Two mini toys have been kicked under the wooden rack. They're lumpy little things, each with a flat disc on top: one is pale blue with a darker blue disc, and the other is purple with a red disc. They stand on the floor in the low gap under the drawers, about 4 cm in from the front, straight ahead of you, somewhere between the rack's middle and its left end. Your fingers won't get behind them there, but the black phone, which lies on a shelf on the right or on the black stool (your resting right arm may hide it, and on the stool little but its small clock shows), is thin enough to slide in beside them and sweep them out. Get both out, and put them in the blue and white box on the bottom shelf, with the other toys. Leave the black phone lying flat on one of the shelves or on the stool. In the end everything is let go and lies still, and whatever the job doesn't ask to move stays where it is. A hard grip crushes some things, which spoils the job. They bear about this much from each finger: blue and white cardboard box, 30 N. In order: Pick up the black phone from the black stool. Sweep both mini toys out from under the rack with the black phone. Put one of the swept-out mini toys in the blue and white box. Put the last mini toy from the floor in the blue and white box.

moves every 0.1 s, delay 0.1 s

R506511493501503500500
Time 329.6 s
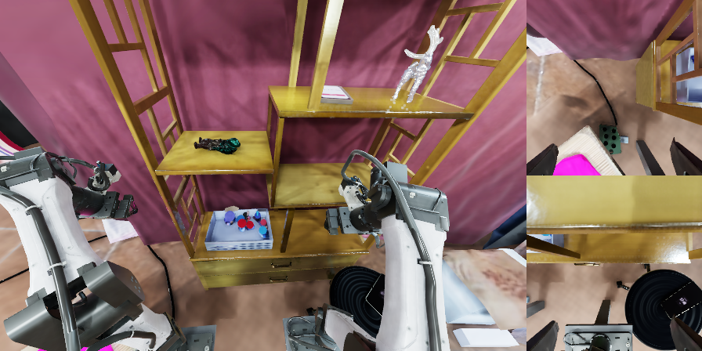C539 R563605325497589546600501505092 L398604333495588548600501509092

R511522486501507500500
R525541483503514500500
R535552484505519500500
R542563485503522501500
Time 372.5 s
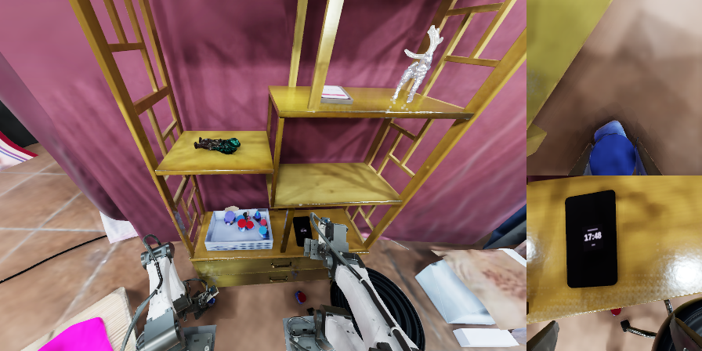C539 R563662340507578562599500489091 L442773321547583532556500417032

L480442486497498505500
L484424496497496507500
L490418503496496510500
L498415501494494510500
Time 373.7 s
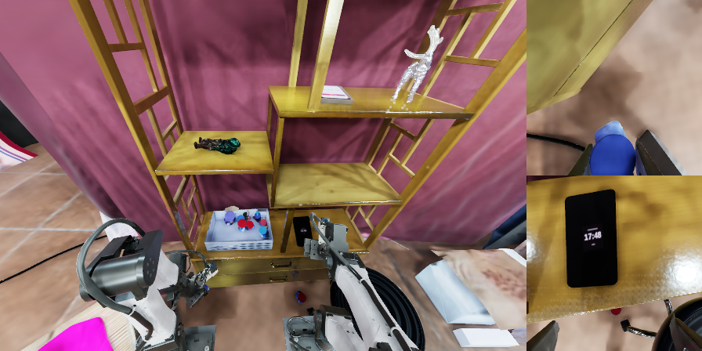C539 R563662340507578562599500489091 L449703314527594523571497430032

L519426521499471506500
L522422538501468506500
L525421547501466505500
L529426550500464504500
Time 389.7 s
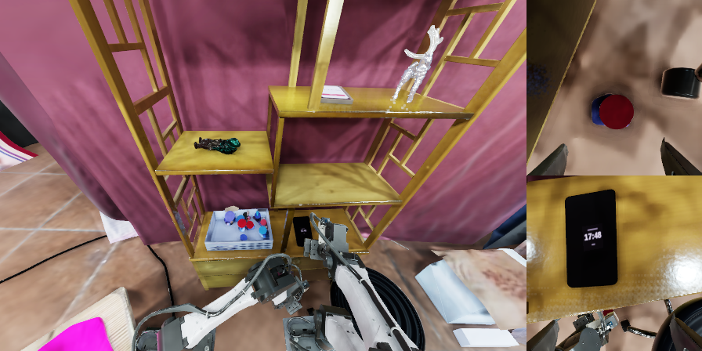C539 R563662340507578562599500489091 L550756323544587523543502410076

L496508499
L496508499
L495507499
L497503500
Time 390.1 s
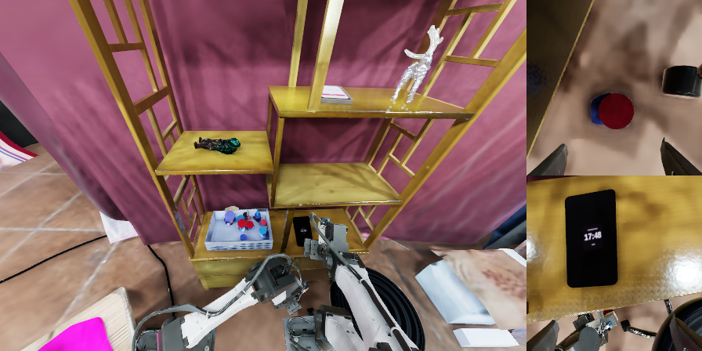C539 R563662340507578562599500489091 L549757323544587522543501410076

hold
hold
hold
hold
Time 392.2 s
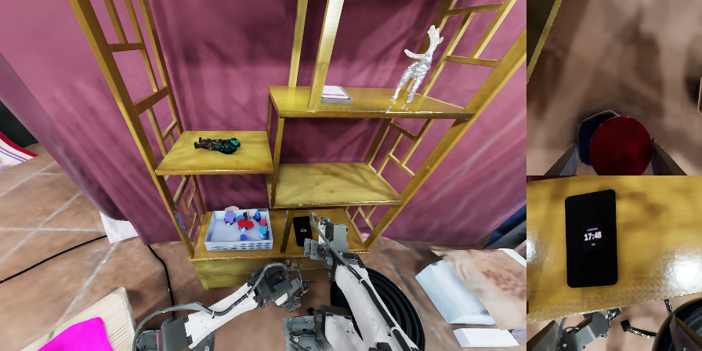C539 R563662340507578562599500489091 L553772326543588521542501409058

L498502499499499501488
L496503499499500501488
L494504497499500501488
L493505496499500502488
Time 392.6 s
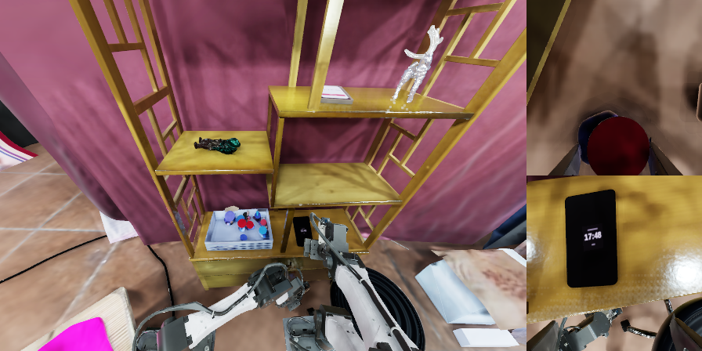C539 R563662340507578562599500489091 L554771327543588521542501409054

L493505496499499502494
L493505496499499502494
L493505496499500502494
L493505496499500502504
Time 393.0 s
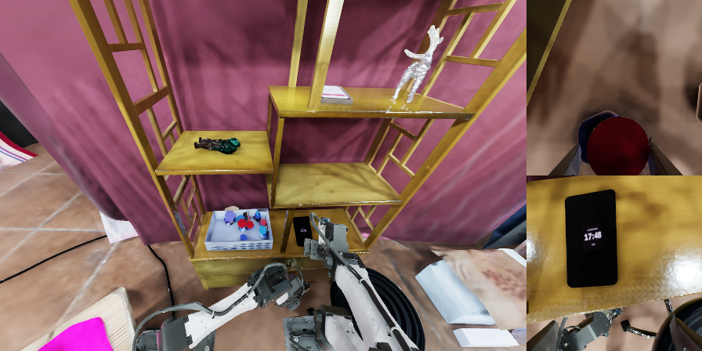C539 R563662340507578562599500489091 L554771327544587521542501409053

L487497494498498502500
L481490492498497503500
L472474478498495504500
L470459468498493503504
L476434474499490501504
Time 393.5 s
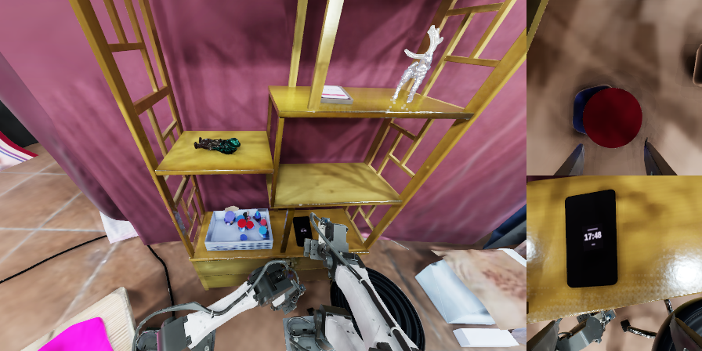C539 R563662340507578562599500489091 L544771321538591519544500410047

L489413485500489498504
L500500500500500500504
L500500500500500500504
L486512489498502504504
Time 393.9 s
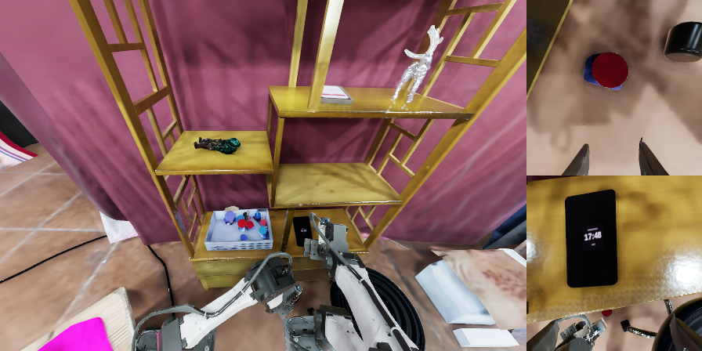C539 R563662340507578562599500489091 L539759317535592519550499413038

L483495488498501504504
L506488501501501498504
L509487502502501498504
L508487502502501498504
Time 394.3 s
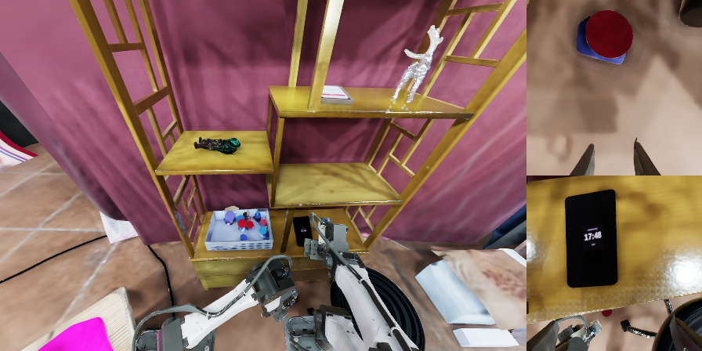C539 R563662340507578562599500489091 L532763313529594516549500413029

L508487502502501498504
L509487503502501498504
L510489504502500497504
L508492504502500498504
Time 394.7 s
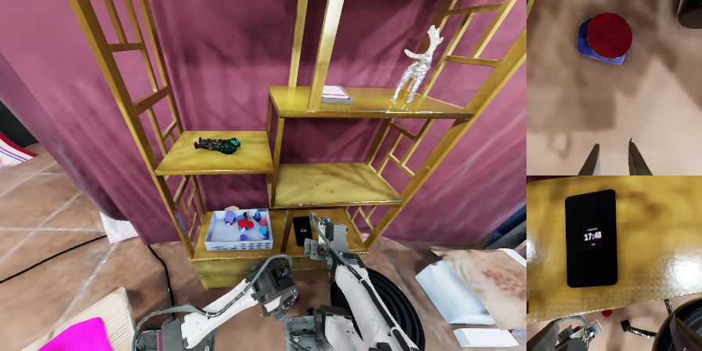C539 R563662340507578562599500489091 L533761313530594517549500413021

L502497501501500499504
L499500500500500500504
L499501499500500500504
L501500500500500500504
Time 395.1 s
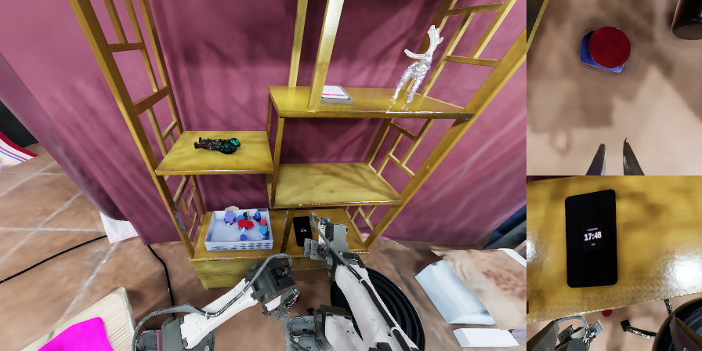C539 R563662340507578562599500489091 L534760314531594517549500413012

L500500500500500500504
L500500500500500500504
L501500500500500500504
L500500500500500500504
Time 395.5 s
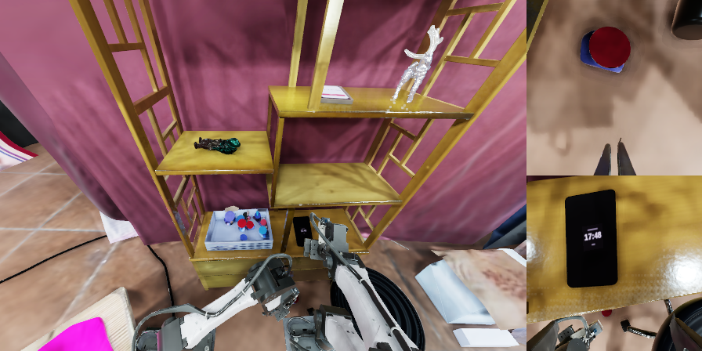C539 R563662340507578562599500489091 L534760314531594517549500413003

L500500500500500500504
L500500500500500500504
hold
L504503502501502497540
L507506504502503493540
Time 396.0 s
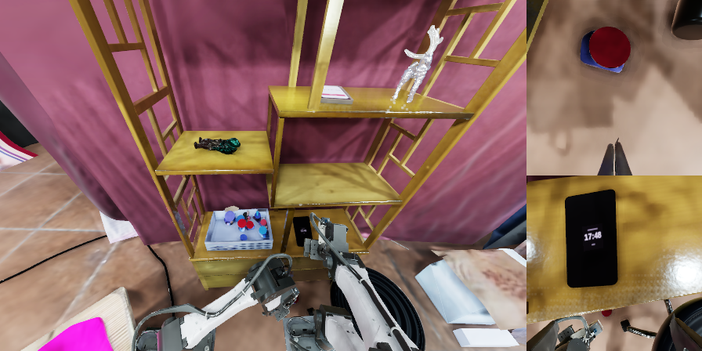C539 R563662340507578562599500489091 L534760314532593518549500413010

L511510509504504488540
L510518510505505486540
L505526510504505485529
L503529511504504485509
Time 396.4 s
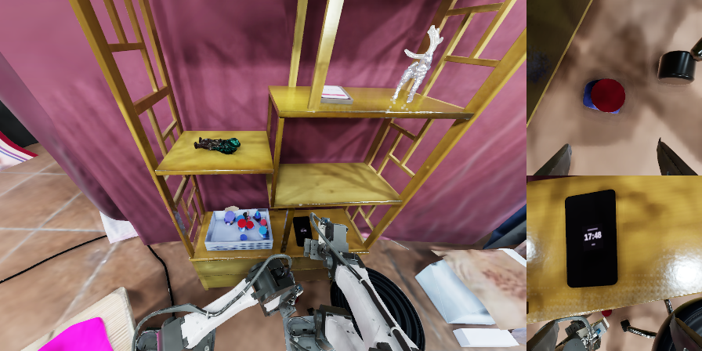C539 R563662340507578562599500489091 L544757320550583525546499411074

L507531510503504485500
L511533509503504484500
L510536506501503488500
L506540503499503492500
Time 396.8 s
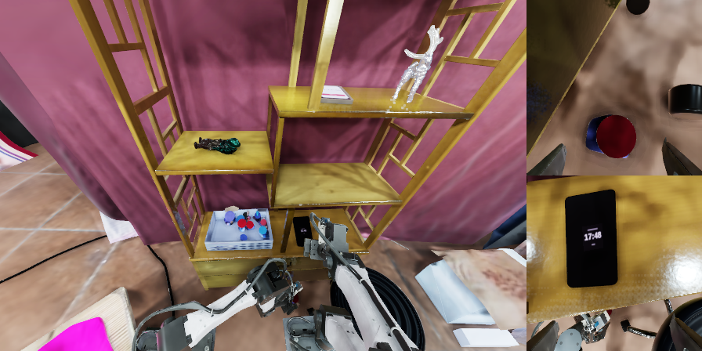C539 R563662340507578562599500489091 L551762326568567530544496410078

L503534504498501497500
L501530502
L496526499497500502500
L492524496496500502500
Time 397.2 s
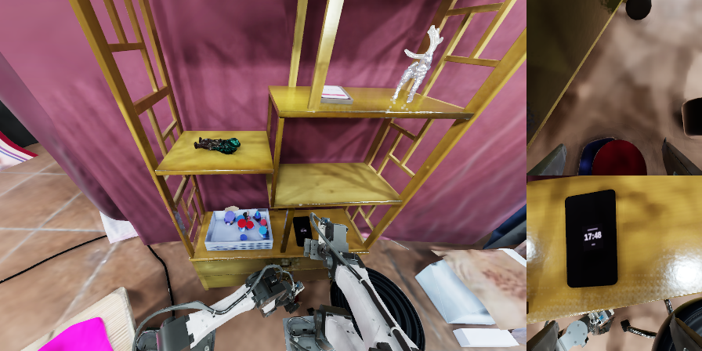C539 R563662340507578562599500489091 L557768329572562530542495409078

L487524493496500503500
L486523492496500503500
L485522492496500503500
L485521492496500503500
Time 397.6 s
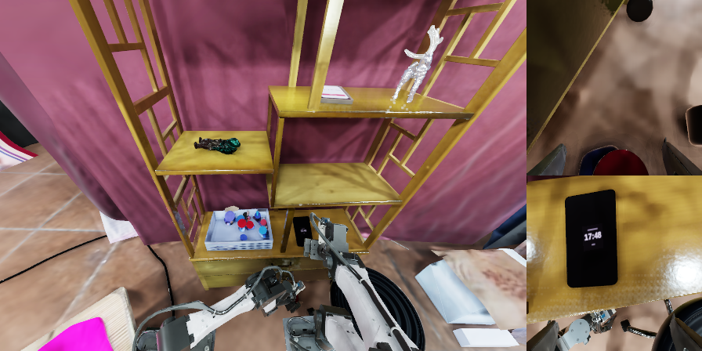C539 R563662340507578562599500489091 L558768330572562530542495409078

L486521492496500503500
L486521492496500503500
L487518493496500503500
L492510496
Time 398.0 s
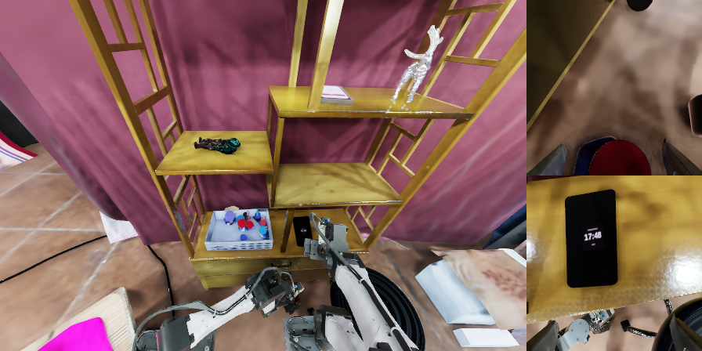C539 R563662340507578562599500489091 L555772328571564529542495409078

L498502501
hold
hold
hold
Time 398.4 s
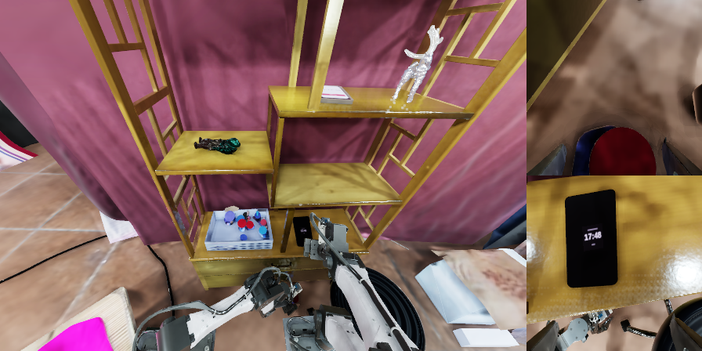C539 R563662340507578562599500489091 L554773328571565528542493410078

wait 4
L498502499
L496505498
L496505499501500500495
L496505498500500500495
L495505497500500501492
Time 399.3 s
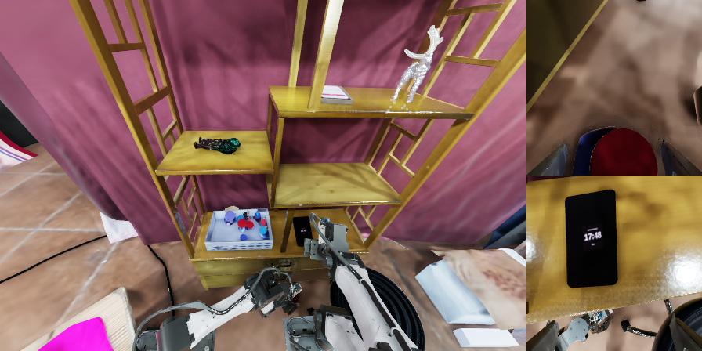C539 R563662340507578562599500489091 L554774329571564529542493410076

L495504496500501501492
L495504496500501501492
L496504496500501501492
L496504496500501501492
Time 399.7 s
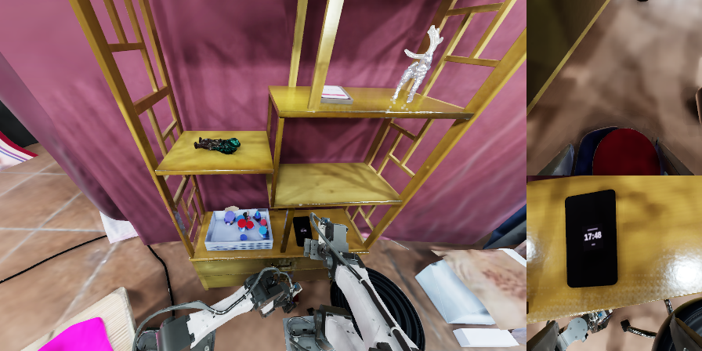C539 R563662340507578562599500489091 L554774329571564529543493410064

L496504496500501501492
L496504496499501501492
L496504496499500501495
L497504496499500501495
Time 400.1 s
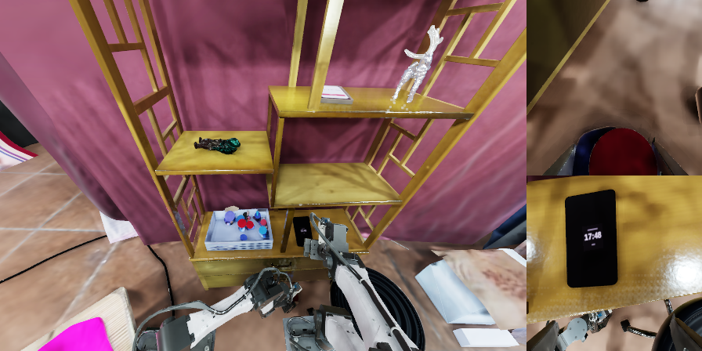C539 R563662340507578562599500489091 L554774329571564529542493410060

L497504497500500501506
L497504497
L497504497
L497503498
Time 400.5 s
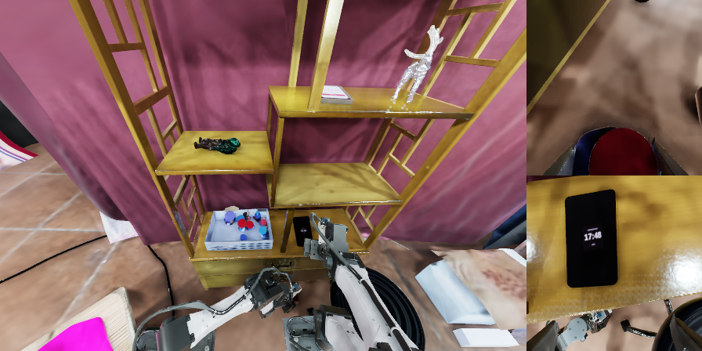C539 R563662340507578562599500489091 L554774329572564529542493410060

L497503498
L496503498
L496503499
L496503499
L497503499
L497503499
L497503499
L497502499
L498502500
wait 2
L498502499
L498502499
L499502499
hold
L499501499
L498502499
L498501500
L493493501499498501500
L487484502499496502500
L483465488500490503500
L485446479502485503500
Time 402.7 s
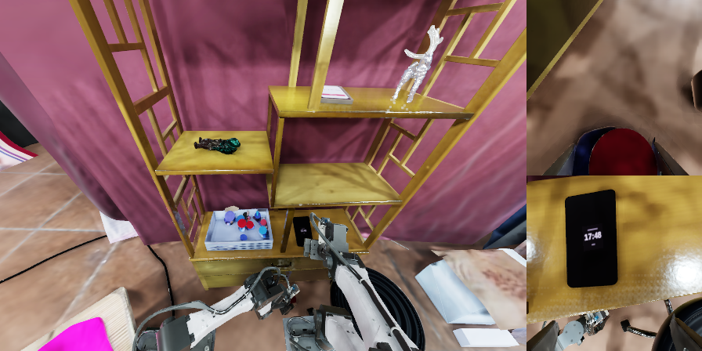C539 R563662340507578562599500489091 L548774326569567529544494410060

L491423485503482503500
L508398499504481500500
L524377524505480494500
L529371534505479490500
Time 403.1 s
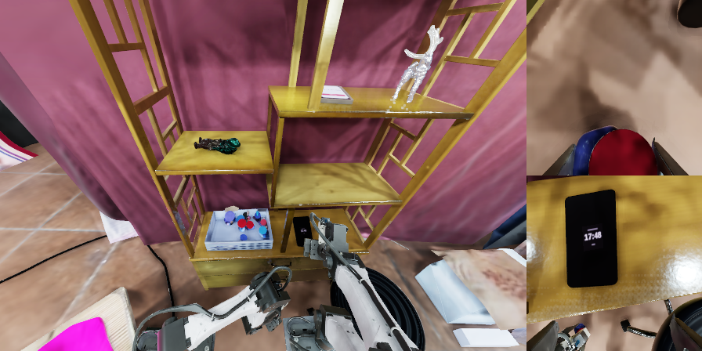C539 R563662340507578562599500489091 L527763311546583532556501417060

L522377532504480489500
L509386526502480491500
L504391525501481491500
L504390527502481488500
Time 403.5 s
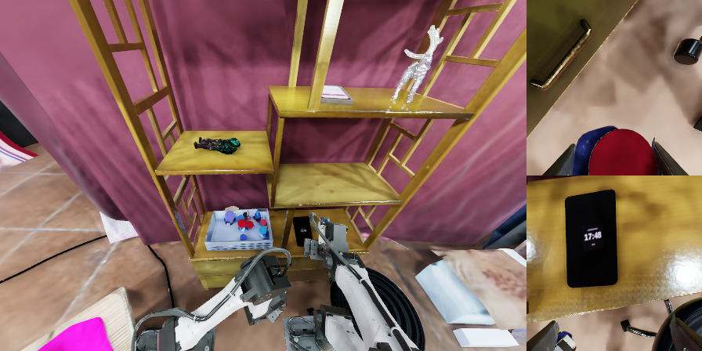C539 R563662340507578562599500489091 L522734313532587536569505427060

L503390531503480486500
L500391531503480487500
L496394531503480487500
L493396533504480487500
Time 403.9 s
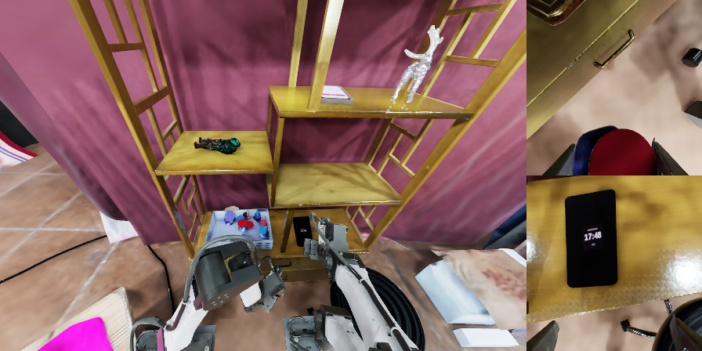C539 R563662340507578562599500489091 L512708316520591536580506440060

L489398534505480487500
L489398536506481486500
L492394540508481485500
L490393541509482485500
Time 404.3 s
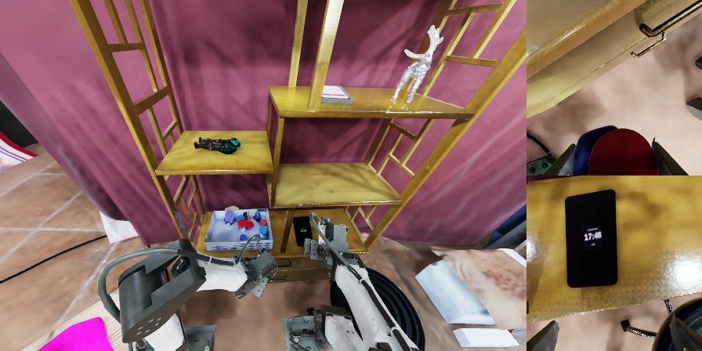C539 R563662340507578562599500489091 L498686319507594532590508457060

L483398545508481486500
L476402548507481487500
L469422562507480488500
L465438574508480489500
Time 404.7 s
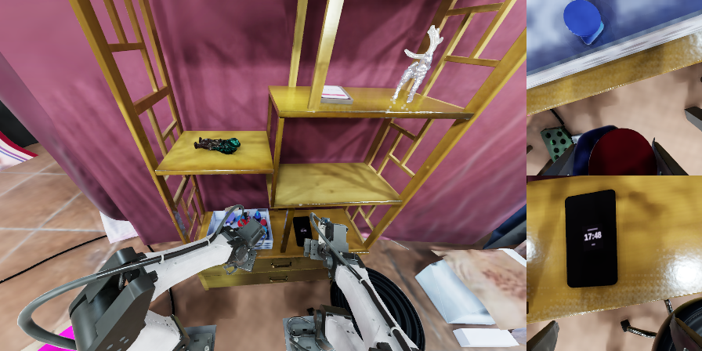C539 R563662340507578562599500489091 L485664329499596528597507478060

L463457578507482491500
L463470575504485494500
L473490563505489494500
L482506554508492494500
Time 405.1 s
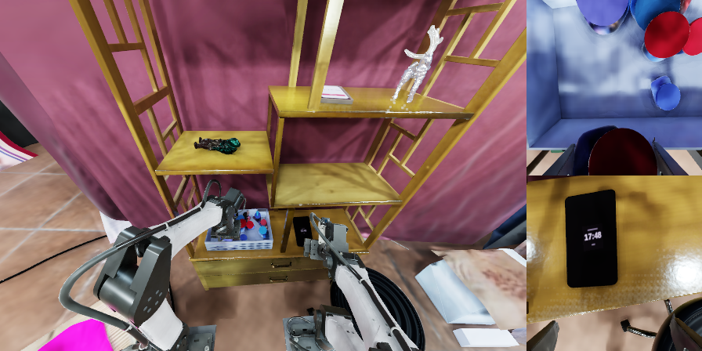C539 R563662340507578562599500489091 L469660350493597523600506503060

L498513533510497494500
L507513518511501495500
L509509509510502495500
L508507511509501496500
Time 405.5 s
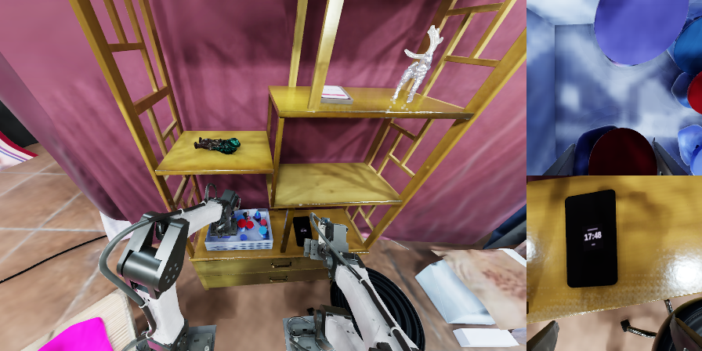C539 R563662340507578562599500489091 L465672358493597524600505508060

L508498514509501496500
L507493515509501496500
L507493512508501496500
L507493511507501496500
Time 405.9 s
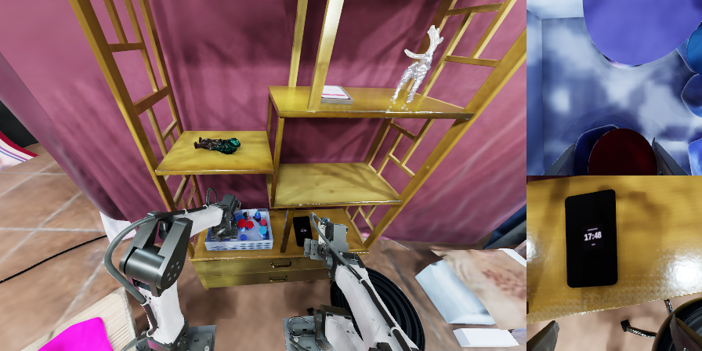C539 R563662340507578562599500489091 L466675358494596526600504508060

L507493510506501496522
L507493510506501496522
L507489510506501496512
L508484511507501496500
